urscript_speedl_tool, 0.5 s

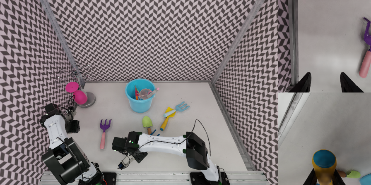R -12 808 226, 9 98 15, -67 -5 74, 26. L -395 755 345, -2 97 24, 100 0 9, 51. Camera 884, -1 77 64, 100 1 0

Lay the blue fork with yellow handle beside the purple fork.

speedl(in_tool([0.024, 0.139, -0.001, -0.30, 0.09, -0.63]), a=5) # right
rq_move(255) # right
speedl(in_tool([0.000, 0.000, 0.000, 0.00, 0.00, 0.00]), a=5) # left
rq_move(116) # left
